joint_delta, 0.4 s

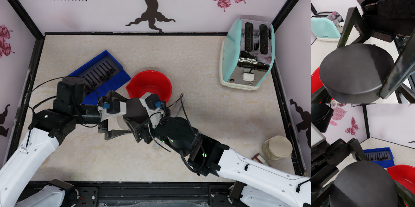R joints 60 73 47 10 9 14, 234 45 269, 63 74 -25, 72 -67 -19, 83. L joints -19 70 54 -31 56 49, 231 75 237, 10 -90 -41, -99 -5 -12, 93. Camera -1 -4 875, 40 -1 -92, -1 -100 0

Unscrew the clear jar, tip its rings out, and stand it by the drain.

R502500502502503501459 L485517494548478479500
